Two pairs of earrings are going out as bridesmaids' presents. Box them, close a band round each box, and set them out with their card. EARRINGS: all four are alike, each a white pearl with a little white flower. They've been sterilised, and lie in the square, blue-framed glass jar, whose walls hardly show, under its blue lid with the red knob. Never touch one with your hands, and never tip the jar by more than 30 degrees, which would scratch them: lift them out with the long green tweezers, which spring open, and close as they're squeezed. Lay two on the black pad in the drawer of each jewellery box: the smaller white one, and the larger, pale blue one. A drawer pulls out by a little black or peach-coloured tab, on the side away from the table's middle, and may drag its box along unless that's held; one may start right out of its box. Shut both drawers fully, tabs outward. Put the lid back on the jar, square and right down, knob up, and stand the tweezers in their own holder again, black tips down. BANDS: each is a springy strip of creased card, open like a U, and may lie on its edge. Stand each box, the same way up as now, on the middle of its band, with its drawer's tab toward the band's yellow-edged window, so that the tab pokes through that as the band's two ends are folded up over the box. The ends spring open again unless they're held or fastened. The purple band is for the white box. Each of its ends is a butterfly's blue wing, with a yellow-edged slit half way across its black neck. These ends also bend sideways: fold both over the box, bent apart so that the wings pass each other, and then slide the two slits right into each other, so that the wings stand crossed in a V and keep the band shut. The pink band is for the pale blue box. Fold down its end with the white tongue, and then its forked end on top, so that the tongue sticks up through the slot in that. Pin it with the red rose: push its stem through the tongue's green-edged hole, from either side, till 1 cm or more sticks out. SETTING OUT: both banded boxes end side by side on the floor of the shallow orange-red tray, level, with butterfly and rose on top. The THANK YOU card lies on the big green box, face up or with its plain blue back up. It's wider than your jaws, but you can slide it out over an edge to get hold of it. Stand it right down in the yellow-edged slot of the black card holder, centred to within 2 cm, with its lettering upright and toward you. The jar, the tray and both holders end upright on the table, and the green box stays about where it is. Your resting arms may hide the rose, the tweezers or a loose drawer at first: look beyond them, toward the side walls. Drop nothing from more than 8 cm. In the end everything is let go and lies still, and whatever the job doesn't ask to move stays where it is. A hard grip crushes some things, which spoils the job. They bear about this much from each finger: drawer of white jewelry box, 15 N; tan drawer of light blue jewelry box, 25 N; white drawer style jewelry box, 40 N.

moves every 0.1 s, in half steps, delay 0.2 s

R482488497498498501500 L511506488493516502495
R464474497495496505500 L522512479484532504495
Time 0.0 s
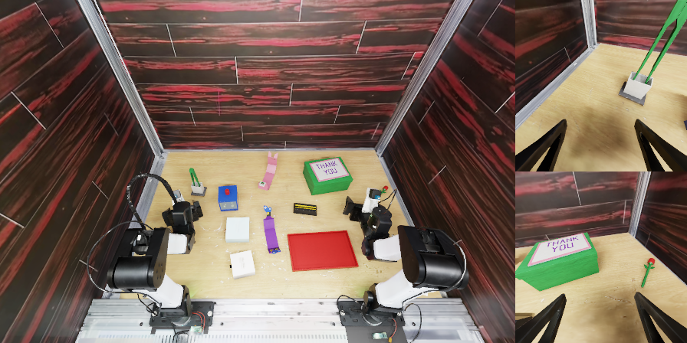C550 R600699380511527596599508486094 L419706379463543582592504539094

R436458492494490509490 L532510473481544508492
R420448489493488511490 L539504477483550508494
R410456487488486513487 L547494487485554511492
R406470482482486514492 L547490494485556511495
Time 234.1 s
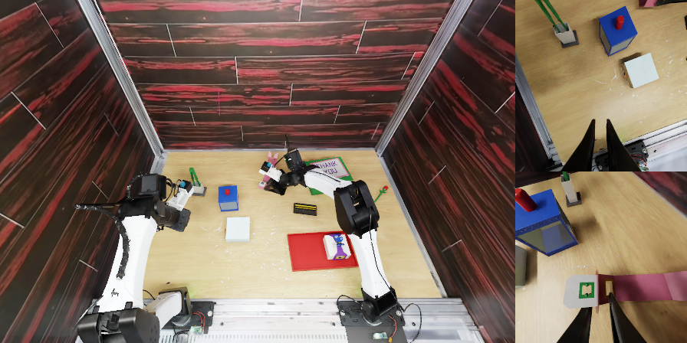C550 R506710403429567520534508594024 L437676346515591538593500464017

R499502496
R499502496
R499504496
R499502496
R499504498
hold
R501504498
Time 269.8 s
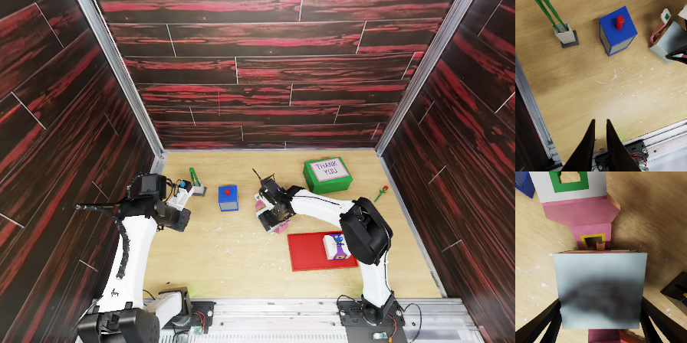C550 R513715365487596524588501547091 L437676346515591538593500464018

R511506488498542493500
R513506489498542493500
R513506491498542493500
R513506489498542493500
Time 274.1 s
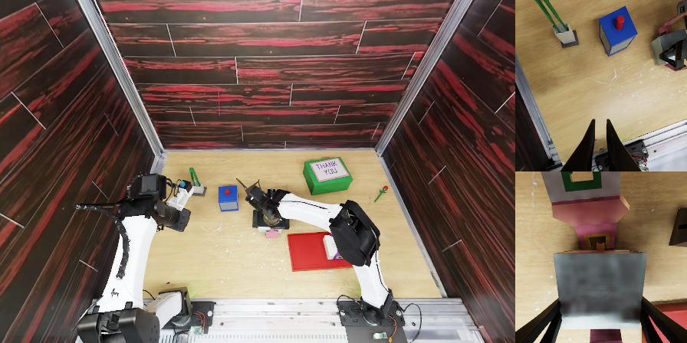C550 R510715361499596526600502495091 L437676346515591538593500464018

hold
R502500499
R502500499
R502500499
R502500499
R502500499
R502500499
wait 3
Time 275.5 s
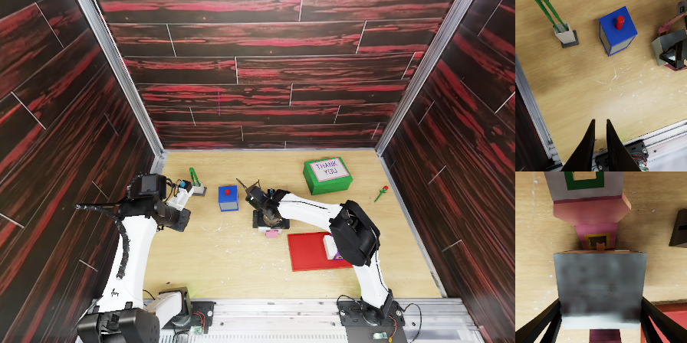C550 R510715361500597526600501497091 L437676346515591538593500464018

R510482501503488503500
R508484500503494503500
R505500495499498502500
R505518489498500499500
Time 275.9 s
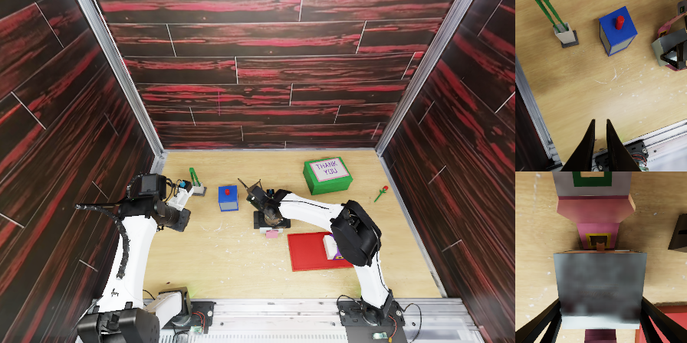C550 R511715361499597526600500503091 L437676346515591538593500464018

R505516489
R506516491
R502508499
R497502503501502502500
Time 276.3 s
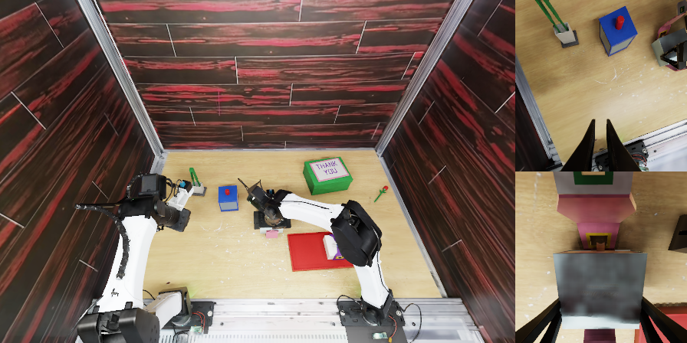C550 R511715361499597526600500503091 L437676346515591538593500464018

R497502503
R497502503
R497502503
R495502503
R496502501
R497502503
R497502503
R497502503
R496502501
R497502503
R497502503
R497502503
R496502501
R498500501500500500514
R502496501
R502496499
R502494501
R504492501
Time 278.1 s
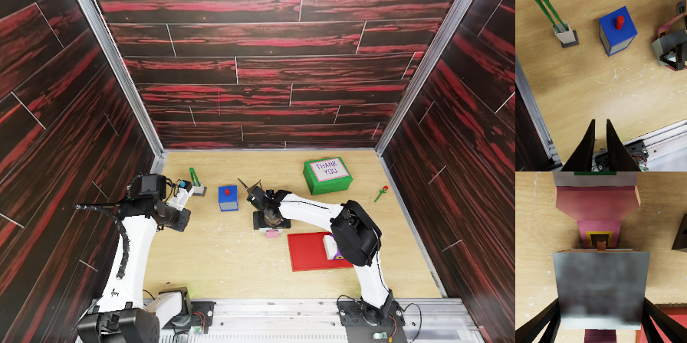C550 R510715360498597525600501503094 L437676346515591538593500464018

R503492503
R504494501
R504492501
R504492501
R504492501
R504492501
R504492501
R504494501
R504494501
R504494501
R505466505506500500500 L528514489509512506500
R508440508508502500500 L557530478516524510500
R508422508510502501500 L577536473523532516500
R503406511512502501500 L573528482530530518500
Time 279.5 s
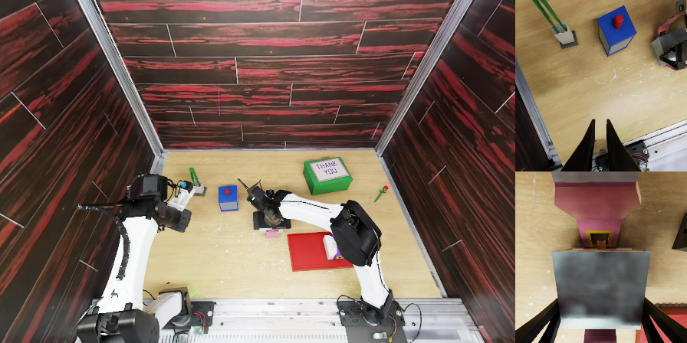C550 R511715360499597524600500503094 L444680342517591539589503454018

R503378513509500506500 L567522497536526520506
R505360512503498511500 L563522504538524520506
R508358525501486519495 L564520507540524521506
R515364539501476529495 L564516508542522519500
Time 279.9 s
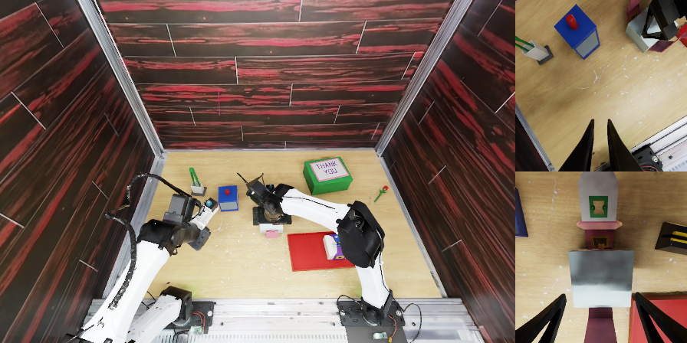C550 R510703362497596527600502504094 L456685337519587545577516438023

R511392554503468536494 L564516508542522519500
R498414564506462541494 L566516509543520517500
R486454560504458540494 L568514509543522517500
R476480560502456540494 L570512510545524518500
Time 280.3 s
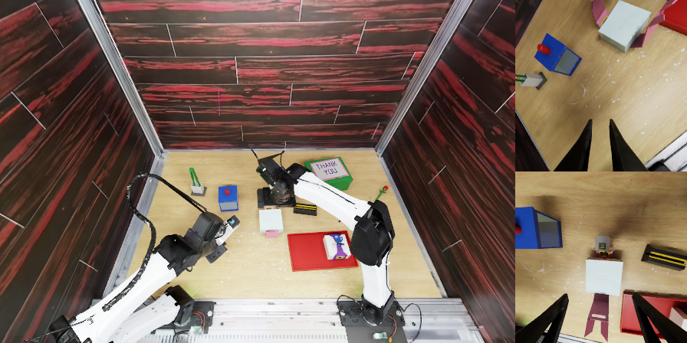C550 R513687372478594525597519514084 L470691333521581555556537426026

R474490561501454542494 L574508511545526518506
R472494567503452544494 L576510510545526518507
R479496558499452545494 L577508508546526514506
R483490549497454545494 L580508504545528512500
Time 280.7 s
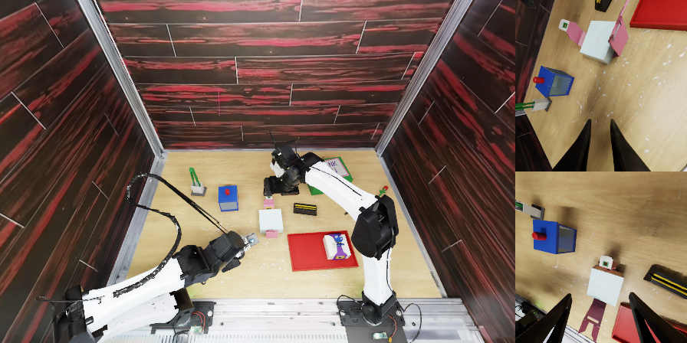C550 R513687380461590518590534528077 L481696331523574563537552424031

R482488547499454545494 L581502505545528510500
R480492544500454546494 L586502504545530510500
R481516542498454547494 L587502500545530512505
R484538543498454547494 L587502498543532511505
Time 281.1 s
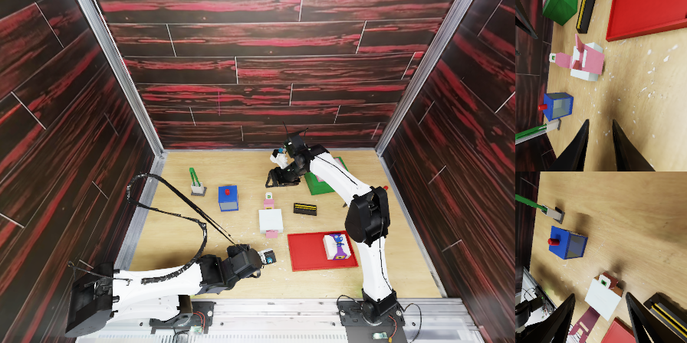C550 R512688392440579507573552544067 L495702328530565570513569429035

R486568538496458547494 L586512504538532506500
R488588532497460545494 L580526509532532504500
R488568507504468538494 L553534533525520500500
R484538490514476533494 L532532552518510494500
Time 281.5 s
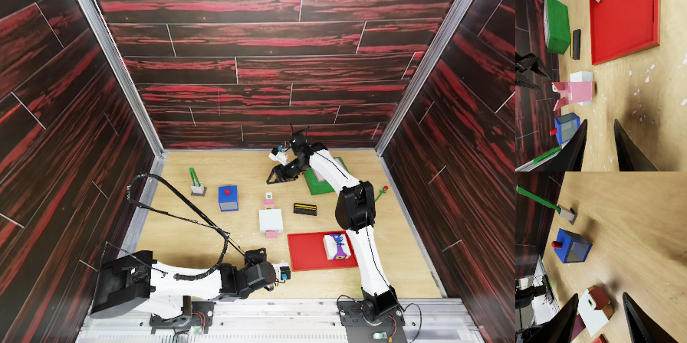C550 R512700399428569494557564552059 L505708327537559572496578438038

R477508463514484524494 L528508565512504485500
R468484456515490521494 L533488573511502480500
R470450480520494520494 L535476548509504480500
R470444494518494517494 L533474525508504484500
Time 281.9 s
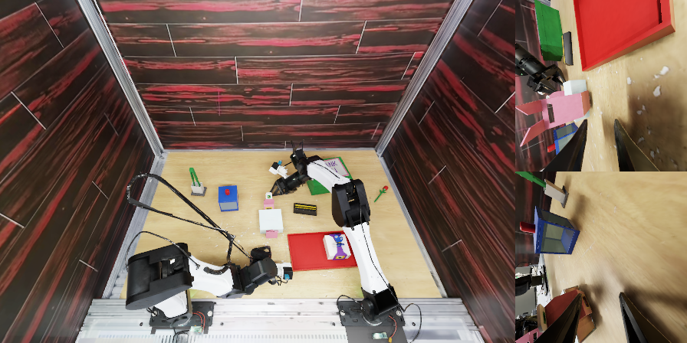C550 R513715393424563487548570553049 L508715336538556574493581442038

R478460507513496514494 L525472515506500485500
R493480504506496510494 L514474516505494487500
R494480500504496509494 L511480513505494489500
R494480500502496509494 L507482512504494491500
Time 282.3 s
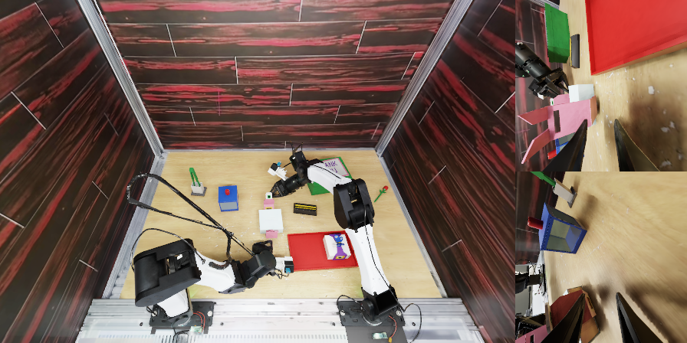C550 R511713393422562489546568557040 L510713338541553574495582444038

R492480498502496509500 L507482512504494491500
R492480498502496509500 L507484512504494491500
R492480498502496509500 L507484512504494491500
R492480498502496509500 L507484512504494491500
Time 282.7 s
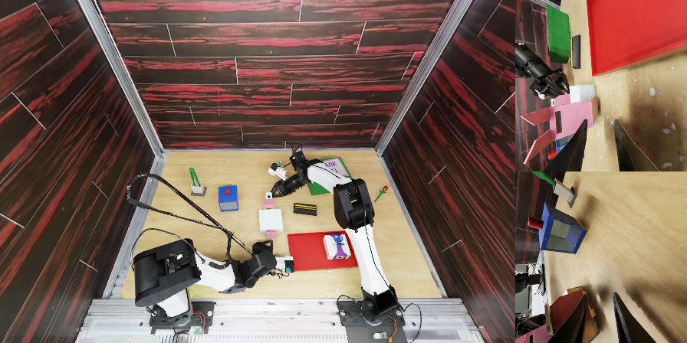C550 R511713393423562489546568557036 L510713338541553574495582444038

R492480498502496509500 L507484512504494491500
R492482500502496507500 L507484512504494491500
R494484500503498505500 L505486512504494493500
R496488501 L504488509503494495500
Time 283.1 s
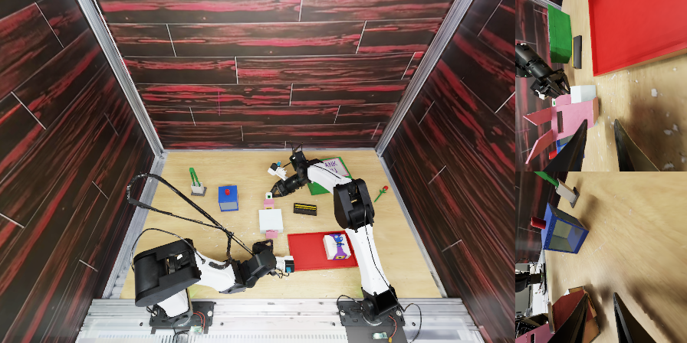C550 R511712393421560488544569558036 L510712338542552575497583444038

R498492501 L504490509502494494500
R498492501 L504490509502496494500
R498492501 L502492509502496494500
R499492502 L502494509501496496500
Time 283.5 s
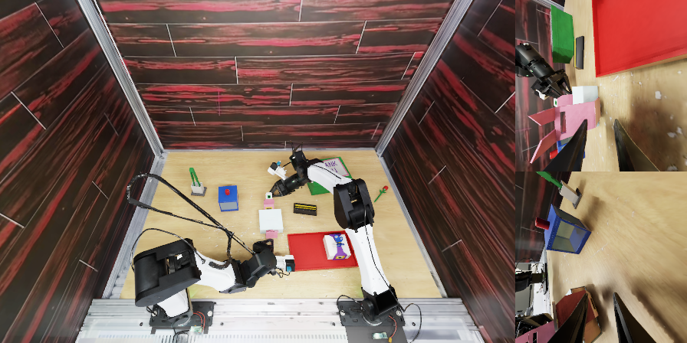C550 R510712393421560488543569558036 L511712339542551575498583444038

R499492502 L502494507501496496500
R499492502 L502494507501496496500
R498492501 L502494507
R498492501 L502494507
R498492501 L502494509
R499492502 L500494506
R499492502 L498498506
R499492502 L498498506
R498492501 L498498506
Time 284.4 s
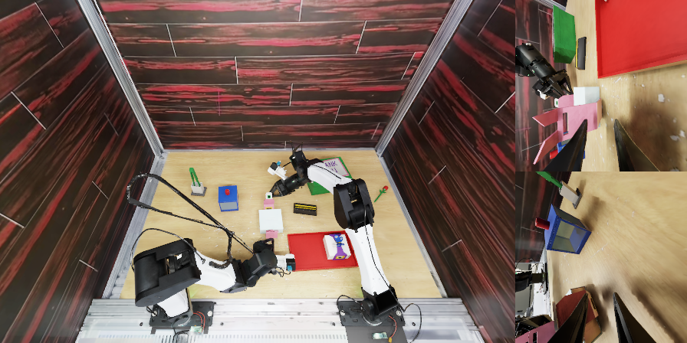C550 R510712393421560488543569558036 L511711339542551575499583444038

R498492501 L498498506
R498492501 L498498506
R499492502 L499498504
R499492502
R499492502
R498492501
R498492501
R498492501
R499492502
R499492502
R499492502
R498492501
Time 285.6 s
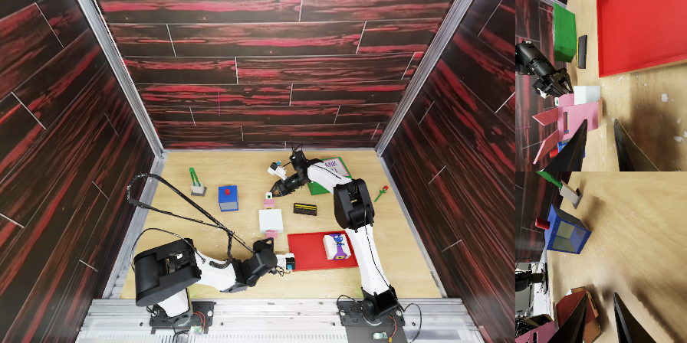C550 R510711393421560488543569558036 L511711340541550576500583445038

R499492502
R499492502
R499492502
R498492501
R498492501
R499492502
R499492502
R499494502
R498494501
R499494502
R499494502
R499494502
R499494502
R499492502
R500494500
R500494500
R500494500
R500494500
R500494500
R500494500
R500494500
R500494500
R500494500
R500494500
R500494500
R500494500
R500494500
R500494500
R500496500
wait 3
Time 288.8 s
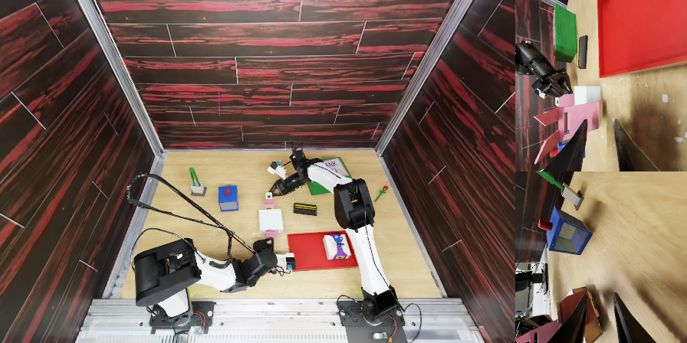C550 R510711393421560488543569559036 L511711340541550576500583445038

R499504471494502500500 L503500513500502500500
R499506442487504501500 L506500524500506500500
R499502425487504503500 L506498539500504500500
R491494432493504504500 L508498541
R485488455498502506500 L510492532502506501500
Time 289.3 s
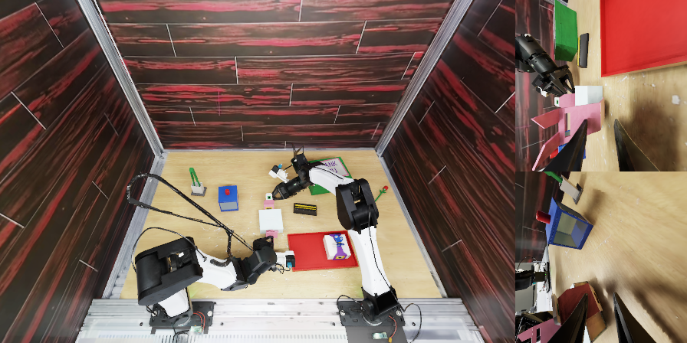C550 R512712384421559486544572553036 L511711344540550577501583445038

R486488474498504506500 L511490521504508501500
R489492485498504506500 L511488515506508502500
R494496484495506503500 L509488515506506502500
R498502485501502498500 L507490514506506502500
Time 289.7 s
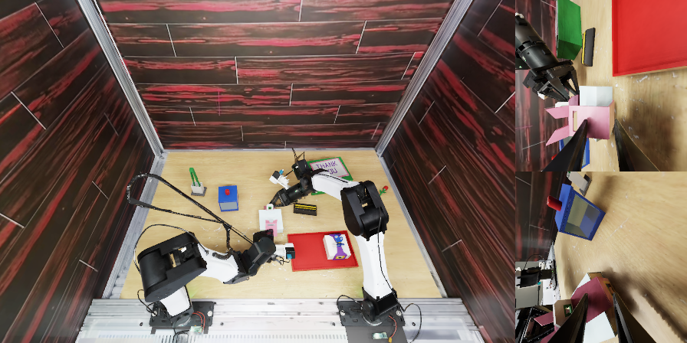C550 R511709378419557487543574552036 L511709348540549577501584446038

R497508487506498493500 L505492514508506500500
R499512481504496491500 L500492515510502501500
R503516472499494489500 L498492516512500503500
R503518472502492486500 L498494514508502502500
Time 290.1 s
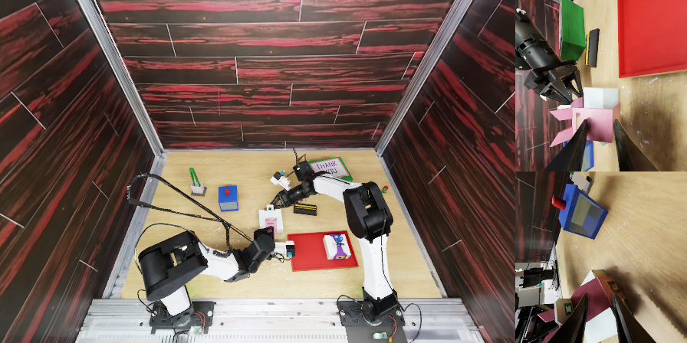C550 R511708377419557488543573553036 L512708350541546579501586449038

R505520474506490485500 L501494513504504501500
R503520474508488484500 L501496513
R503522472511486482500 L501500511499506502500
R501526480515486483500 L502496507496504501500
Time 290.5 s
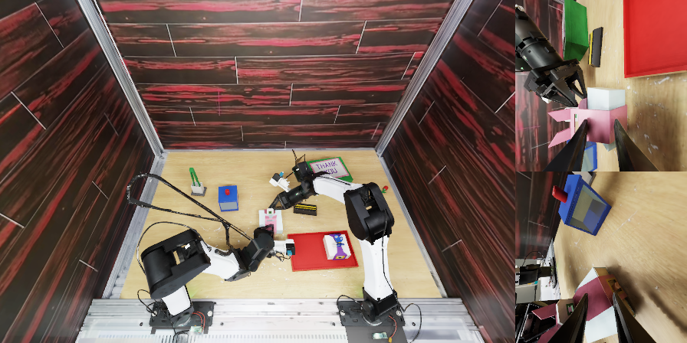C550 R511708374421560487543569558036 L511708352540545580501587451038

R499528489521486483500 L501494504494502498500
R499534487522488481500 L499494502492502498500
R500538485522488481500 L497494503492500498500
R502540486520488478500 L497494503492500498500
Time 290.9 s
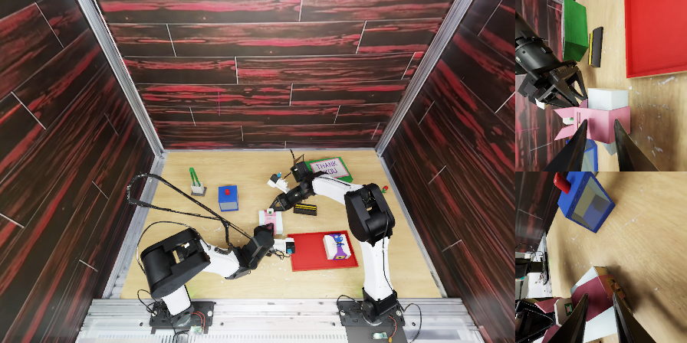C550 R511709374425565490543560568036 L512708353541546579500586449038

R502542484518486478500 L497494503494500498500
R500536484506492483500 L495494503486502498500
R499528479496496491500 L495496503478502498500
R505536487489502495500 L496496501471502499500
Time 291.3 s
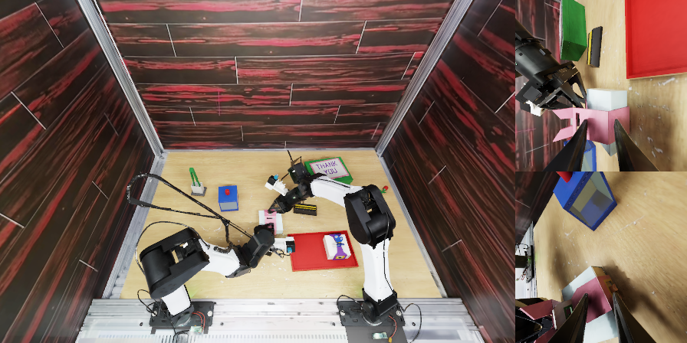C550 R510710374428569493542551575036 L512708353541550576501584445038

R510546492485504494500 L496496501468500498500
R510544492483504495500 L494498498468500498500
R511544490481504495500 L495498497466500497500
R508544486479504494495 L491510494465500501500
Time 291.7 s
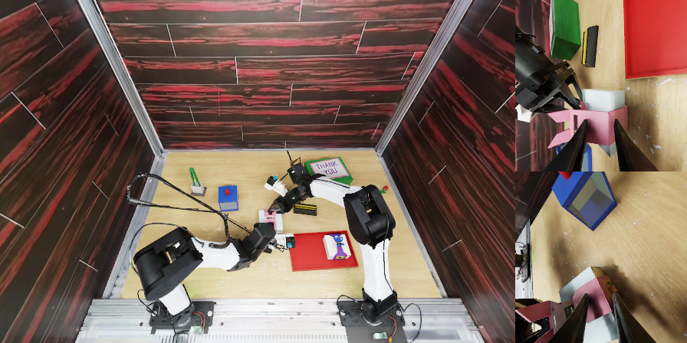C550 R510711374428569494542551575036 L512708354541560569501575434038

R506544485478504496495 L488526489464500503500
R505542483478504496500 L488532484465502505500
R505542483478502496500 L484536481465502505500
R505542483478502498500 L482538481463502507495
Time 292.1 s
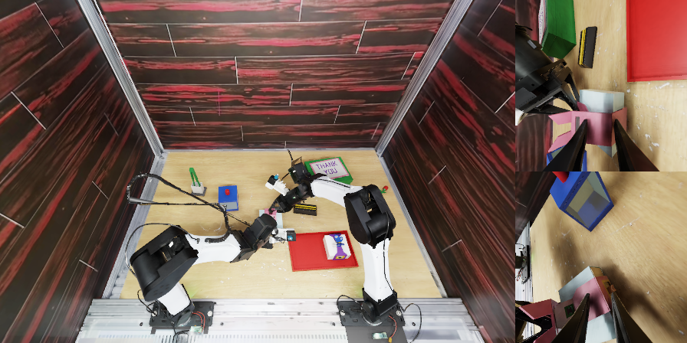C550 R511711375428569494543552574031 L513708355542567561503566425038

R505542483478502498500 L485540479463502507495
R503542482480502497500 L487534480471502507500
R503542482480502497500 L486528482480502507500
R496526482486498498500 L486518490490500506500
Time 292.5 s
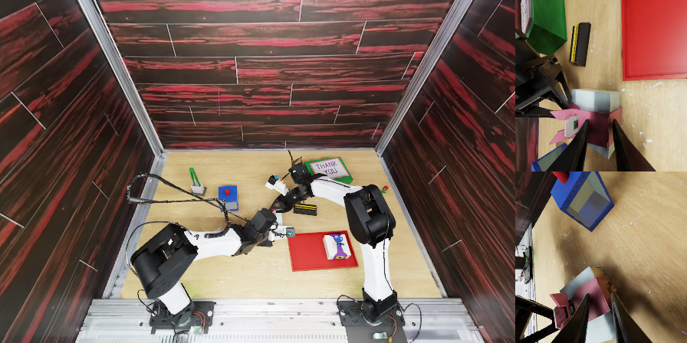C550 R511711375427568493543553573031 L512710355542573553503557418034

R492510481492496500500 L488512497497500505500
R494510484492496500500 L488512497497500505500
R496512484492496500500 L488512497497500505500
R496512484492496500500 L488514497497500505500
R496512484492496500500 L488512497497500505500
R496512484492496500500 L488512497495500505500
R496512484492496500500 L488512497495500505500
R496510484492496500500 L488512497497500505500
R495510486492498500500 L488512497497500505500
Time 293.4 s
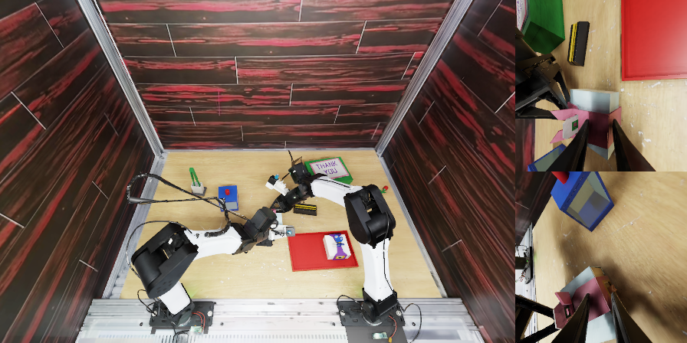C550 R511710375427568493543553573031 L512710355542574553503557418034

R495510488492498500500 L488512497497500505500
R495510488492498500500 L488512497495500505500
R495510488492498500500 L488514497495500505500
R495510488492498500500 L488512497497500505500
R495510488492498500500 L489512495497500505500
R495510488492498500500 L489512495497500505500
R497510489494498500500 L488512497497500505500
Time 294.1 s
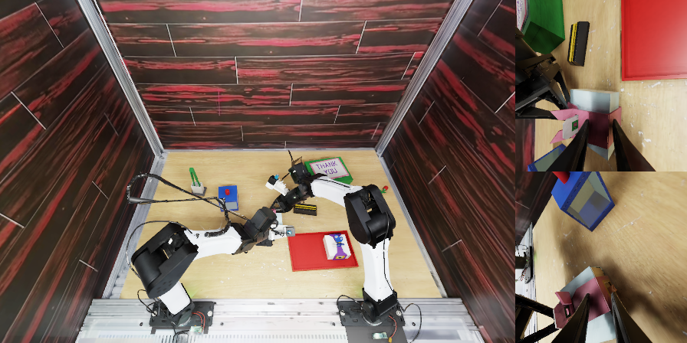C550 R511710375427568493543553573031 L512710355542574553503557418034

R497510489494498498500 L488512497497500505500
R497510489 L488512497497500505500
R497510489 L488512497497500505500
R499504496498500499500 L494506498498500501500
R500500500 L500500500500500500500
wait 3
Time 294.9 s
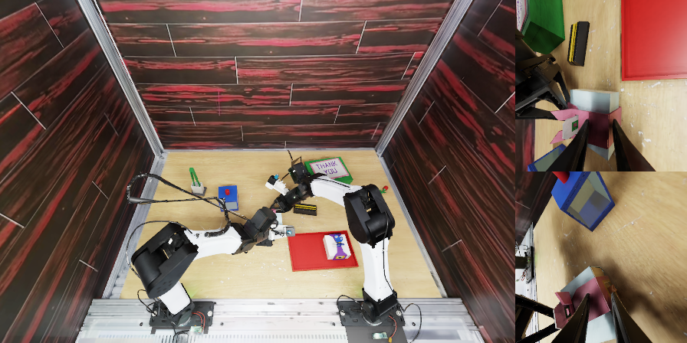C550 R511711375427568492543554572031 L512710355542574553503557418034

hold
R505508514494500498500 L500502500
R511516528488500497500 L499504502
R512512532490502497500 L491518494497504503500
R518508534495504495500 L485532486492510506500
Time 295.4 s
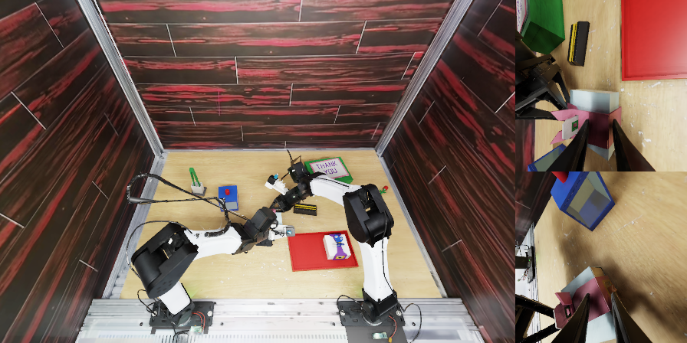C550 R510711375427568488542557571031 L512710355542574553504557418034

R520498534503504495500 L476540479489510510500
R520494540505504495500 L467548475486510515500
R519496538507504496500 L468546473486508515500
R519498532509504496500 L470546473486506515500
